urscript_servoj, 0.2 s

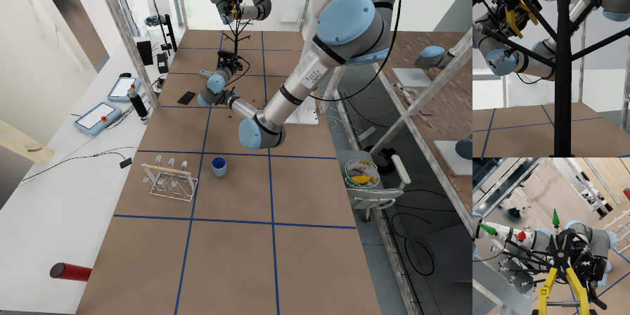R joints 67 -56 95 24 147 97, 435 -183 530, -12 96 -25, 74 -9 -67, 50. L joints -45 -136 -72 -209 -137 -34, 421 18 369, -26 -95 -17, -96 26 0, 16. Camera 373 1108 1006, 2 -57 -82, -100 -4 0
servoj([1.1691, -0.9772, 1.6643, 0.4162, 2.5642, 1.6945]) # right
rq_move(109) # right
servoj([-0.7916, -2.3694, -1.2515, -3.6516, -2.3923, -0.5871]) # left
rq_move(210) # left

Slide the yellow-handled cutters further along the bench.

servoj([1.1679, -0.9756, 1.6721, 0.3958, 2.5638, 1.6761]) # right
rq_move(110) # right
rq_move(255) # left
